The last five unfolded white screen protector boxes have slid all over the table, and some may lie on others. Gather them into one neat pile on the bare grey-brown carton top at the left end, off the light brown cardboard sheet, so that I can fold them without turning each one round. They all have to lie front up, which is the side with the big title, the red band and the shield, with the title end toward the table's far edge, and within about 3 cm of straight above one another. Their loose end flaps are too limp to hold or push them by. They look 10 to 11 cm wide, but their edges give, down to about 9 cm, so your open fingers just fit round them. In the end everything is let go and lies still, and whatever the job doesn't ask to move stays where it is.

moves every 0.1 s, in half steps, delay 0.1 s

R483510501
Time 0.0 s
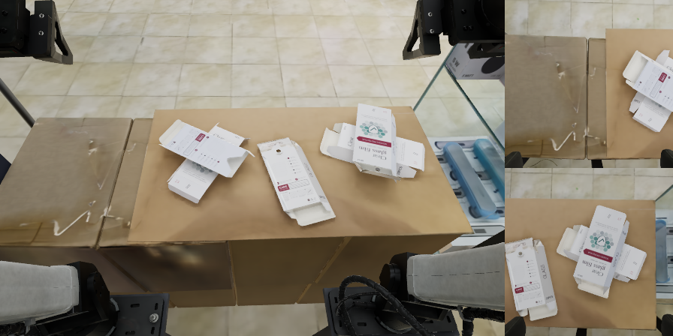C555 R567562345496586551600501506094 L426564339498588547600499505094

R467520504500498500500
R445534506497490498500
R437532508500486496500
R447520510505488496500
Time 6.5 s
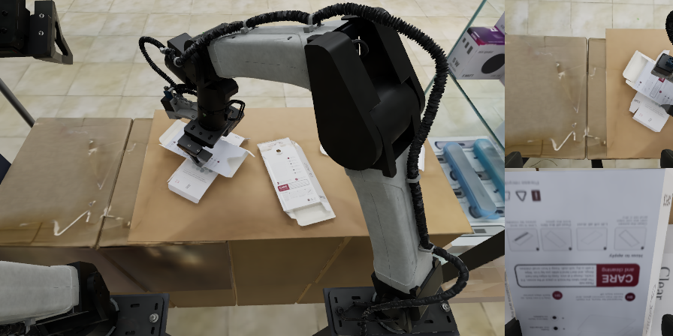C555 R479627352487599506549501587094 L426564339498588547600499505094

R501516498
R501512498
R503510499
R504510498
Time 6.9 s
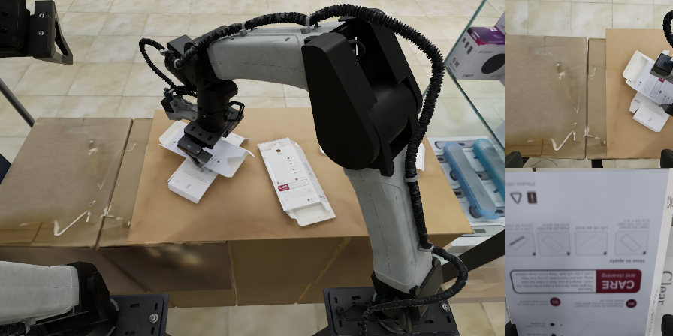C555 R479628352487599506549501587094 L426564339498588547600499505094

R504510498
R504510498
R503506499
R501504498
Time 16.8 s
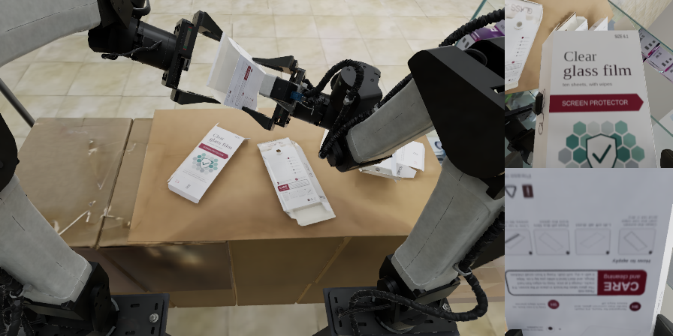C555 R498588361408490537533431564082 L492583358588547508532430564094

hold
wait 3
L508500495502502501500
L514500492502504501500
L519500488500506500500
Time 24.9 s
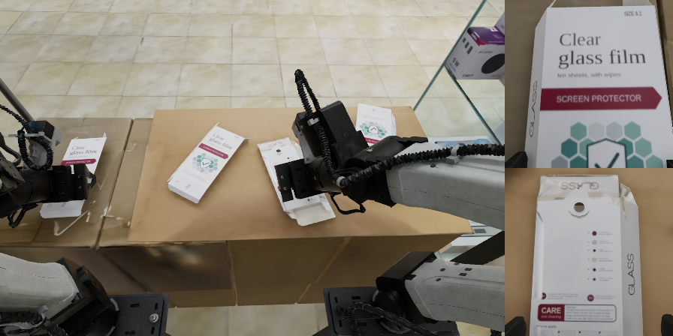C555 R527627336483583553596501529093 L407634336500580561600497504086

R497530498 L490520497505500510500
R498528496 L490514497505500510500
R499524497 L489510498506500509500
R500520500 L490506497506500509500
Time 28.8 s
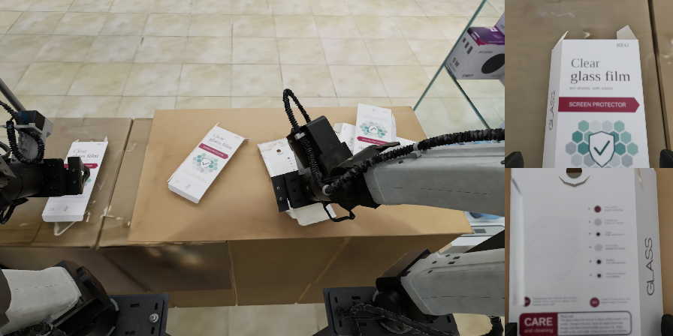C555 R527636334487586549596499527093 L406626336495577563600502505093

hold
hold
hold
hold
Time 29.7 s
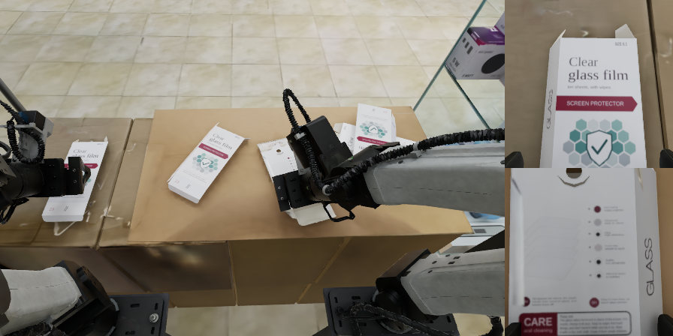C555 R527636334487586549596499527088 L406626336496578563600501505093

R500500500500500500492
R500500500500500500492
R500500500500500500495
R500500500500500500495
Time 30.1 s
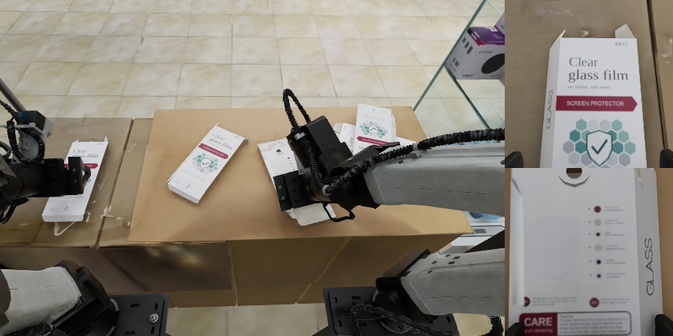C555 R527636334487586549596499527085 L406626336496578563600501505093

R500482500500500500506 L517492503499502497500
R500464500 L535484507499502495500
R497438501497500510500 L559472510498504480500
R493412503496500519500 L572460508496502467500
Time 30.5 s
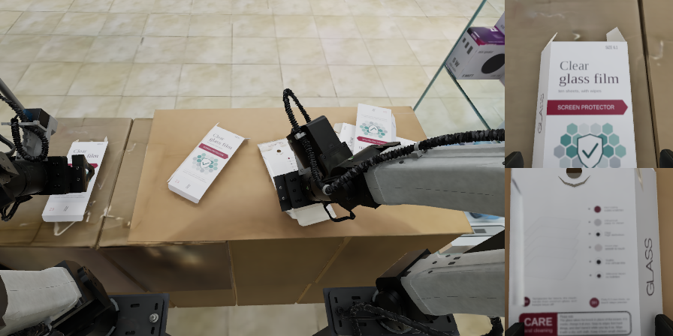C555 R527635334487587548596499527084 L410625337499578563600499503093

R485410502494500534500 L577454507494502456500
R484424495488500544500 L588456504492502448500
R482442487480498549500 L596460500490504443500
R473442486480496553500 L598462496491506438500
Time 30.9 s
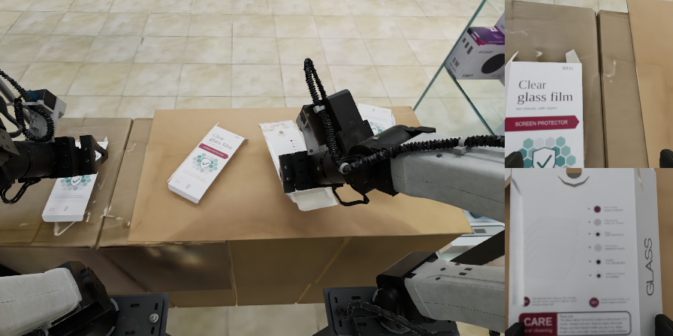C555 R527624336476584549596513524084 L420618341514577562598482501093

R461434491484494558500 L598460496489506437500
R455426494487494560500 L599460499489506437500
R452422494488494563500 L600460500487508436500
R453418497488494563500 L600460500486508433500
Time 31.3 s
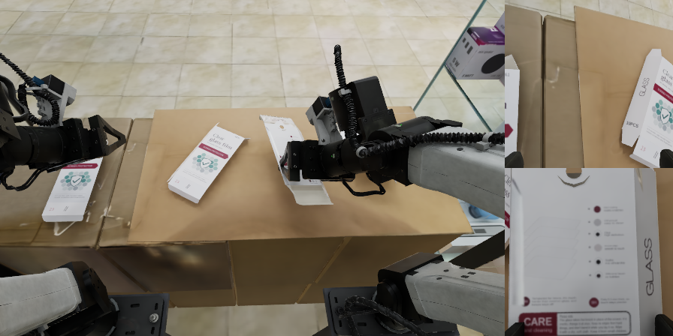C555 R524619336458580543591537520084 L433611343535572560590457498093

R453416497489496564500 L598458501488506434500
R451412501491496565500 L598454501488506434500
R449408504493496566500 L596452504489508437500
R449402511497496566500 L591448508492508437500
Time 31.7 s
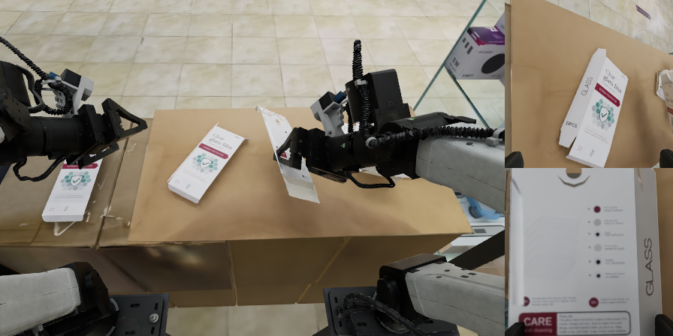C555 R520613335440571537579561512084 L447606344557562554574433498093

R451402512499496567500 L588446513495506439500
R451404512499496567500 L587446515495506439500
R453412509497496566500 L587452511495508439500
R455420505496496565500 L586456508493508438500
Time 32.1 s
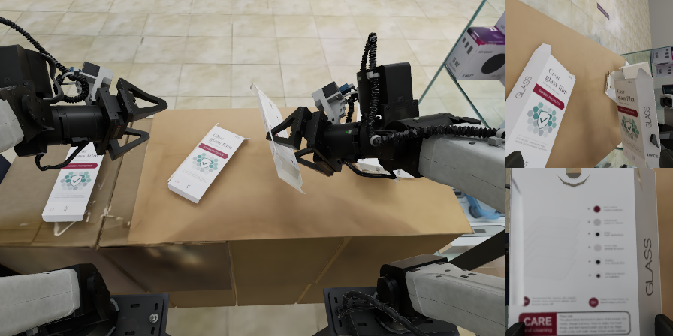C555 R514604338423553537559580507085 L460598346574545551552415499093

R456420506496496565500 L584454509495508439500
R455418508497496563500 L582448512498508441500
R458420507499496560500 L576448513501506444500
R461422507500494554500 L566452514501504452500
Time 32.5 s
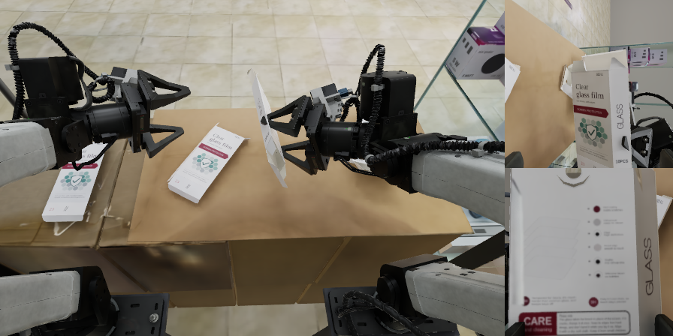C555 R509599339413533537535594499085 L474594348585525546526403503093

R466428503504494547500 L552456510505502461500
R471432501507494539500 L540460508509498470500
R475438499508494533500 L531468507510496480500
R479444499510494527500 L525480506508494486500
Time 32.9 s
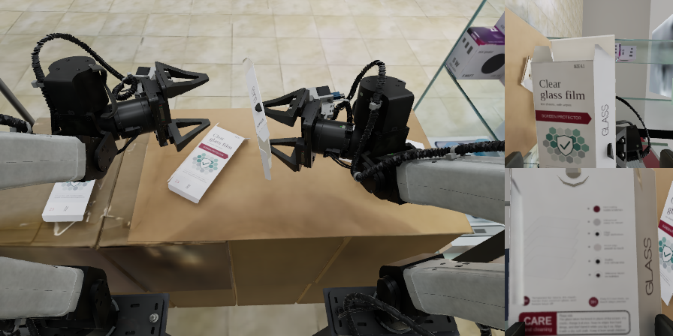C555 R505594341409517538515599494085 L484589350591509542508400505093

R484452500510494522500 L519488504506492490500
R489460498510496518500 L511496504504492493500
R488466497510496515500 L510502503503492495500
R485468498509496512500 L510506503504492498500
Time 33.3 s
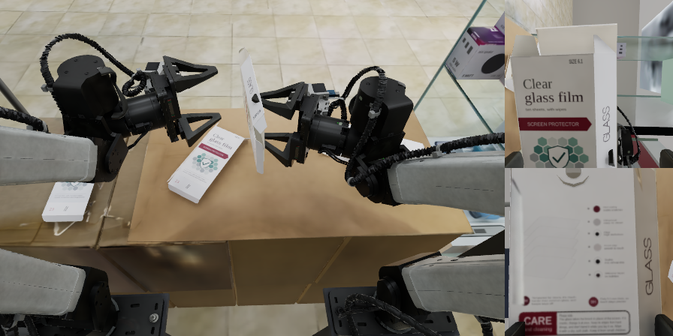C555 R502590341407508537506600494085 L488586350591504541503400503093

R483470501508498510500 L511508504503492499500
R486472503508498510500 L510506503503492499500
R492472505509500508500 L504506505503492499500
R498474508509502505500 L500506504503492499500
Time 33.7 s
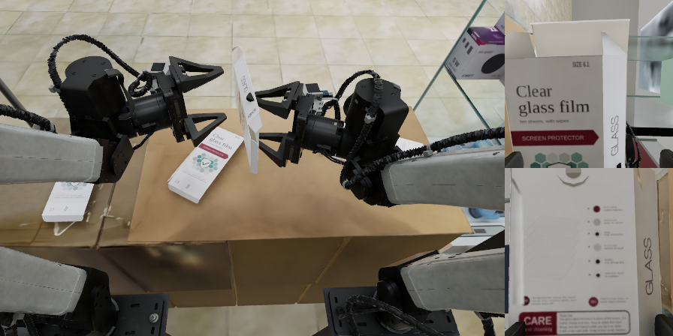C555 R500589340406505535502600493085 L490586350591503541502400503093

R499474506510502503500 L497504505504492500500
R500476504511502502500 L496502502504492500500
R500476504511500502500 L496502502504494500500
R500476504512500503500 L497502501504494500500
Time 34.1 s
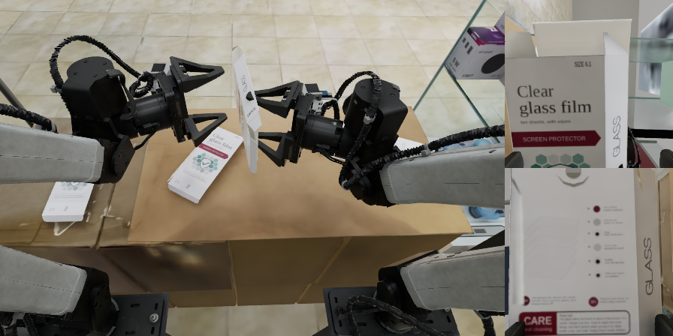C555 R500589340407504535502600493085 L490587351591504542502400504093

R498476503511500502500 L498502499504494500500
R500476504511500502500 L498504499
R500478504510500503500 L499504497
R499482502508500502500
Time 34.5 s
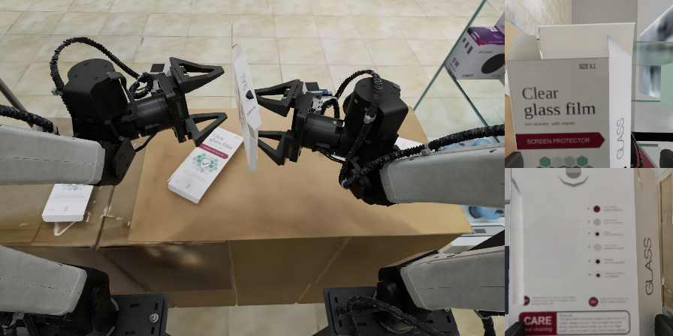C555 R499588341407503535501600494085 L490587351590503544502400503093

R500488500506500501500
R500492500
R500494500
hold
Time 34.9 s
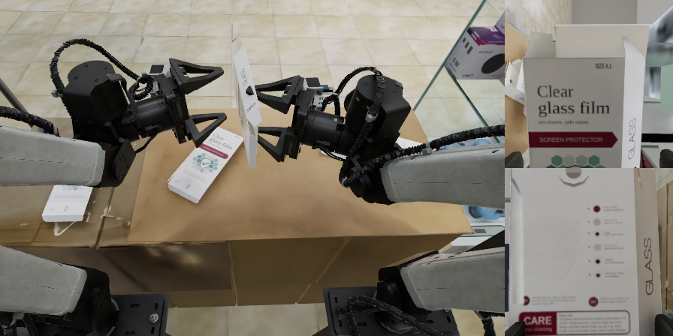C555 R499586341407501535500600497085 L490587351589503545502400503093

hold
hold
L506500501
L512500503503498499500
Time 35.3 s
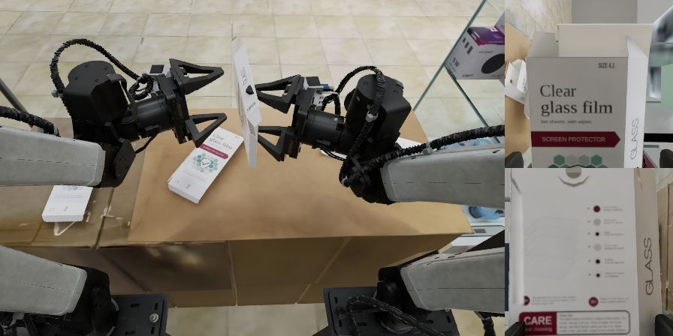C555 R499586341407501535500600497085 L490587351589503545502400502093

L511500504
L512500507500494500500
L512504512498492499500
L512506512497492501500
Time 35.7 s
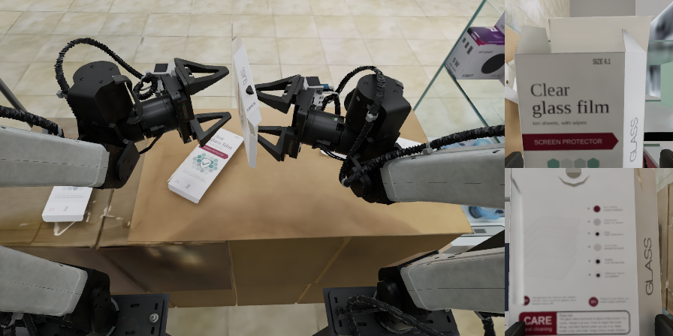C555 R499586341407501535500600497085 L493586351589502545502400500093

L509506512497492501500
L503508511497494501500
L499506509
L498508508
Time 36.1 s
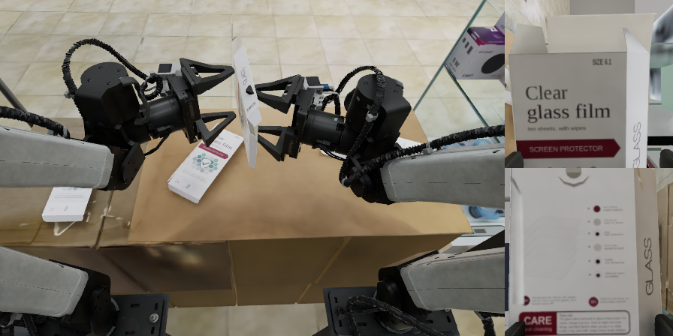C555 R499586341407501535500600497085 L494586351588502547502400500093

L499508506
L499506506
L499506506
L500506504
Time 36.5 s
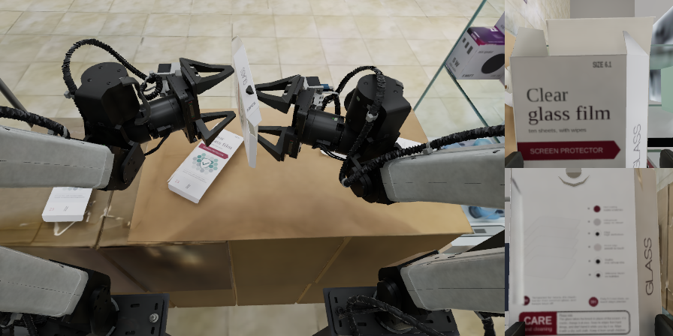C555 R499586341407501535500600497085 L494586352588502548502400500093

L500506504
L500502504
hold
hold
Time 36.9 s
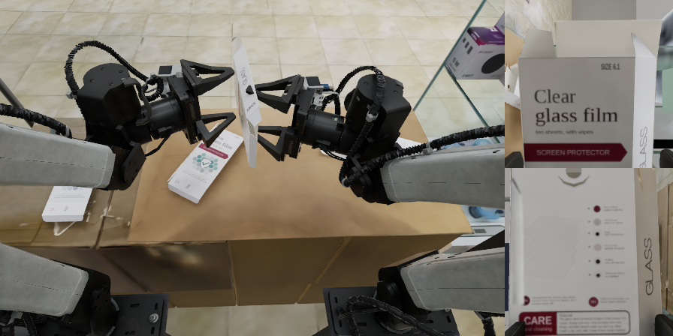C555 R499586341407501535500600497085 L494588352588503548503400502093

L499496502
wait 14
L509500494500502500500
L515500490500506500500
L519498488500506500500
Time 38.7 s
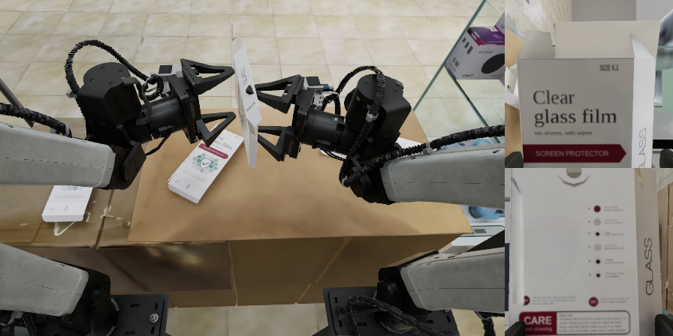C555 R499586341407501535500600497085 L494587352588503547503400502093

L521498485500508500500
L516500489
L514500497501500498500
L513498501501494498500
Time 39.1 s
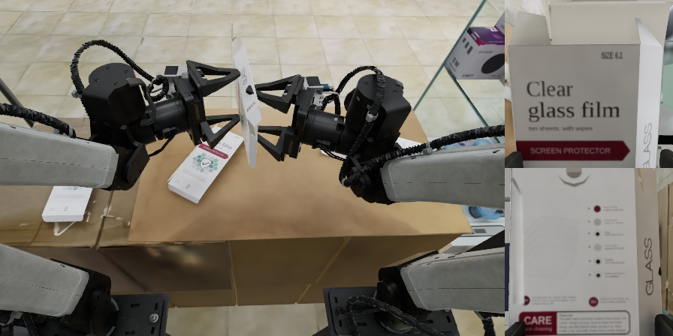C555 R499586341407501535500600497085 L497587351589503545503400502093

L513498506501492498500
L511498509501488498500
L506498509501490498500
L503498507501494498500
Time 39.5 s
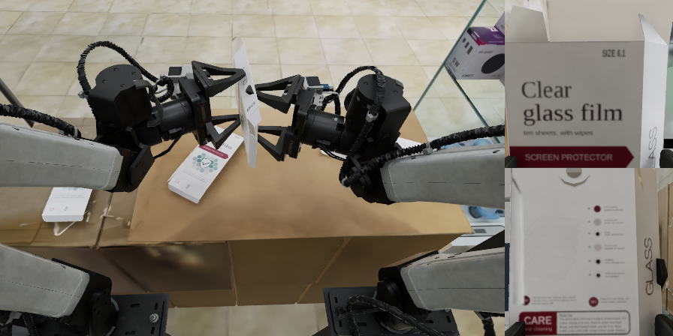C555 R499586341407501535500600497085 L499588351588503547503400502093

L501498503
hold
hold
hold
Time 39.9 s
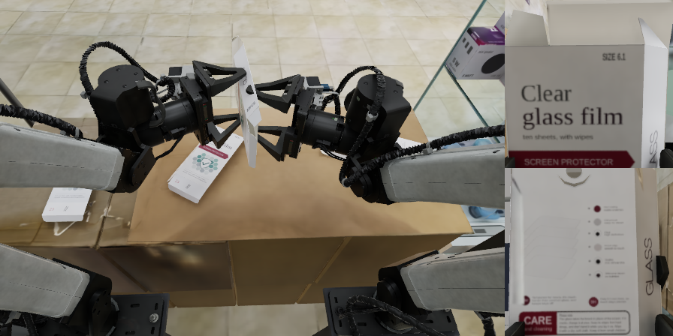C555 R499586341407501535500600497085 L499588351587503549503400502093

hold
hold
hold
hold
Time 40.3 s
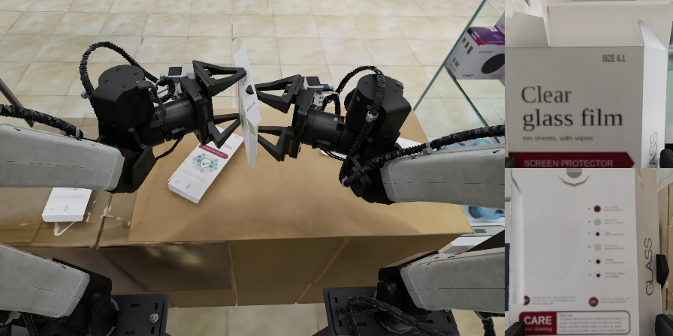C555 R499586341407501535500600497085 L499587352587503549503400502093

hold
hold
hold
hold
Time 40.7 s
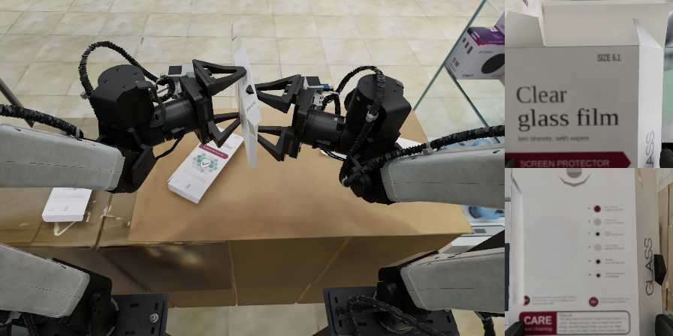C555 R499586341407501536500600497085 L499587352587502549502400501093

L500504500500500500495
L500504500500500500495
L500502500500500500492
L499500497500500500492
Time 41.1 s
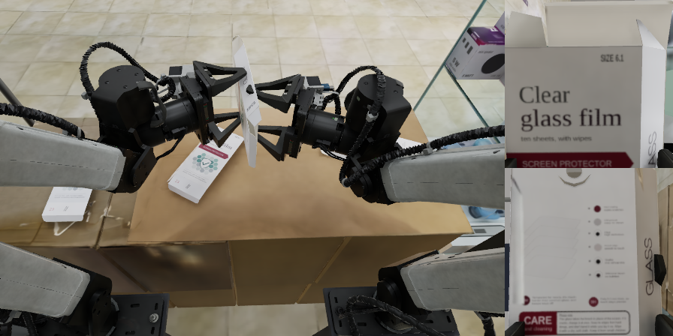C555 R499586341407501536500600498085 L499587352587502549502400501090

L499500497500500500495
L499500497500500500495
R500502500500500500514 L499500497500500500506
R500502500500500500509 L498500499
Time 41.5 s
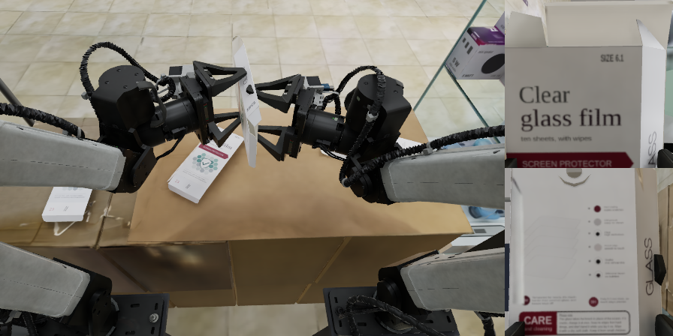C555 R499586341407501536500600498086 L499587352587502549502400501090

R498502499500500500507 L499502497
L501504498
L501504498
L499504497
R517502491 L484504488
R534502486 L467504480
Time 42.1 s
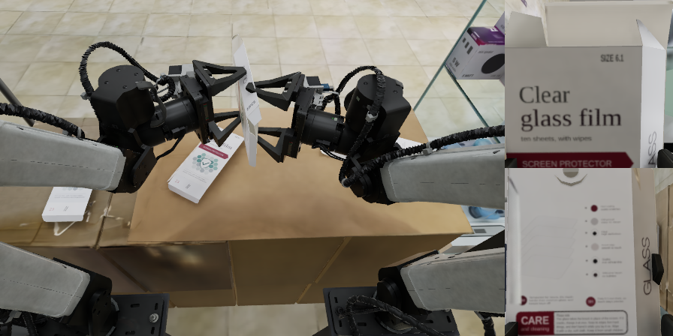C555 R499586341407501536500600498093 L499587352587502550502400501090

R560506482498500492500 L443506475499500509500
R579508485498502485500 L419506475499500518500
R561514483496498484500 L434510479498504520500
R552536484487494471500 L438526474493508531500
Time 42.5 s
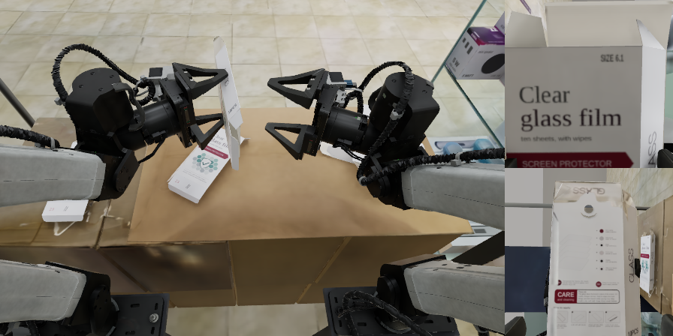C555 R509583341409501541503600502093 L490586350585503553504400499090

R549548492481494463500 L437546473487512541500
R541536494482496468500 L447536480488510535500
R543538491482496464500 L443524482492512537500
R548552487479496462500 L440530475490514540500
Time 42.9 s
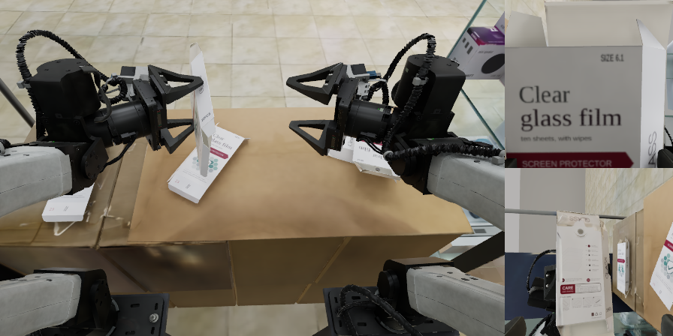C555 R517585343411516544518598501093 L479590348583519553521402502090

R542544488480496467500 L449524476492512533500
R546546490481498465500 L444524473491514534500
R550556491476500462500 L441530467489516538500
R547548496479502469500 L448518473491514530500
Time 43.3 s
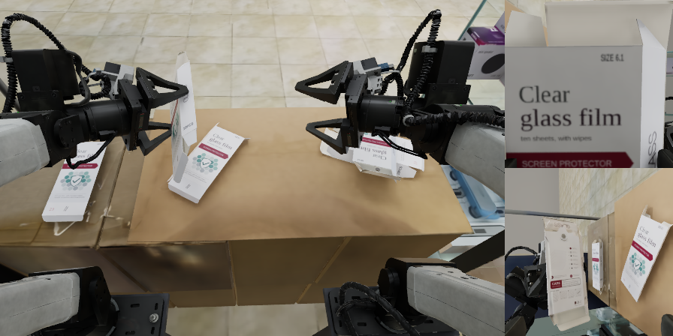C555 R523588344416532544535594499093 L469594348578536552540408504090

R551546496480504464500 L443526470489512533500
R556550496480504460500 L438538467484512537500
R549542497483504466500 L445528476486508531500
R554542500482504464500 L439528477488508535500
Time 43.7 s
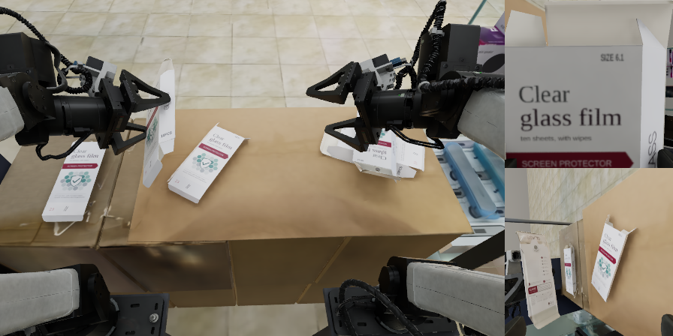C555 R531592347425548545552585494093 L459597348571551549556417504090

R557546499482506461500 L435530472487510537500
R549538499482506468500 L443522478489508530500
R554540500481506465500 L438524479488508532500
R560542501482506461500 L433528476487508537500
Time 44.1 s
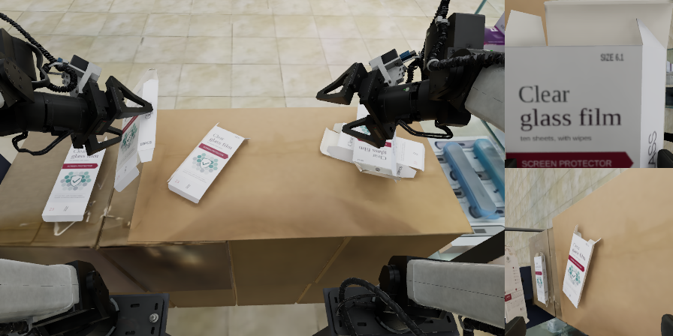C555 R538595349436562546566575491093 L449602347561564547570429505090

R551536501482506468500 L442520479487506529500
R556538501482508464500 L437524481488506532500
R560542501482508461500 L432526480487506537500
R551536501482508468500 L443520482488504528500
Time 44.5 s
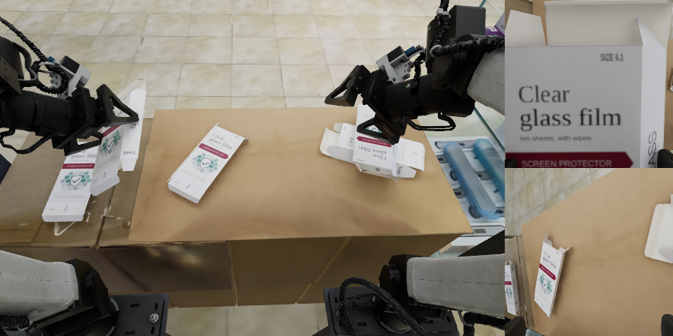C555 R545599352450573546578562487093 L439606347549575544583444505090

R556540504481508465500 L436524482488504532500
R562542502482508461500 L429528483485504536500
R551536501483506466500 L441520485488504528500
R554540500484508465500 L434524486488504532500
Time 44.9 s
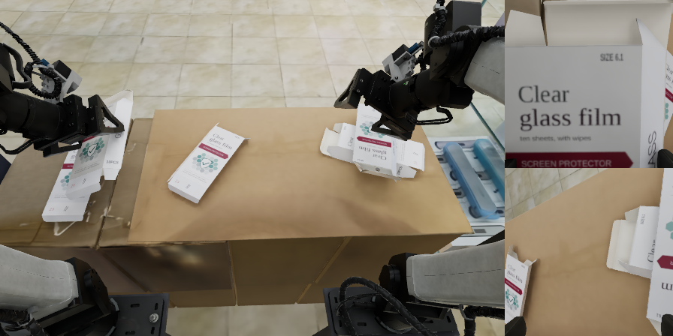C555 R552603355465582546587547483093 L429611346534584542591460505090

R559542503484508460500 L428528487489504538500
R550536502485508467500 L438522491491504530500
R552538510486508461500 L430528495493504535500
R556538515488508458500 L425536497492504540500
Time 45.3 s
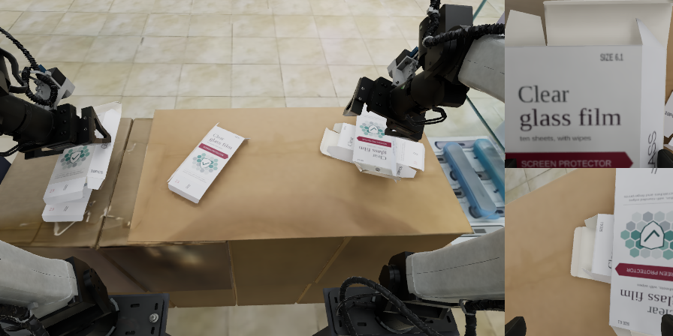C555 R559608356481588543592531477093 L420615345520590538597476505090

R547530515491506464500 L438532495492502533500
R549532516493506465500 L442542491491502527500
R547532515494506468500 L450548486489502522500
R546536514494506468500 L453550485490502520500
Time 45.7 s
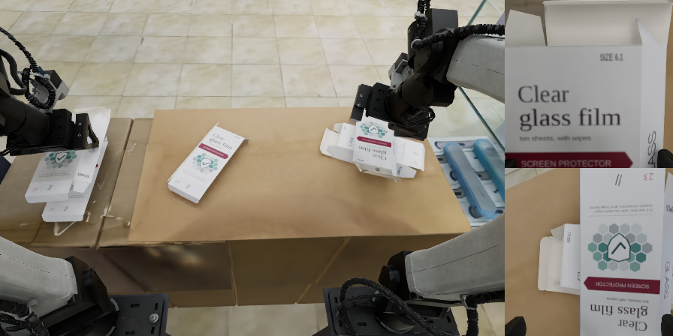C555 R565612358497591541596515474093 L411619346505593538600493504090

R534532506493504477500 L466538487492500514500
R528534500493504484500 L477534488493500508500
R522540495493502489500 L483534490493500503500
R520548491489502491500 L488538486493500500500
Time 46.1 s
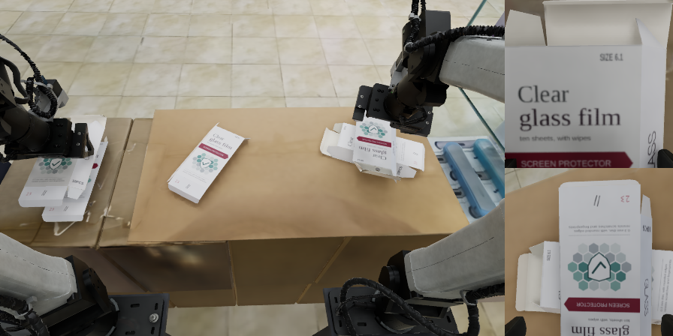C555 R569614361507590542596506473093 L407623346498593537600501503090

R519550488488502493500 L491536483491500499500
R518542490490502494500 L492530486494500499500
R515540486491502495500 L494528487494500499500
R514540485490502497500 L495530485492500498500
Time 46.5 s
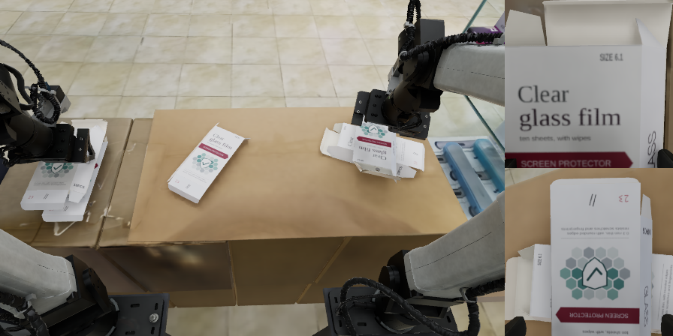C555 R570618362509590542596503473093 L406626346496593537600503503090

R515542483490502497500 L496532484493498496500
R515536486490504497500 L496528484493498496500
R514534485489504498500 L497522482493498496500
R514530485489504498500 L498516485493500496500
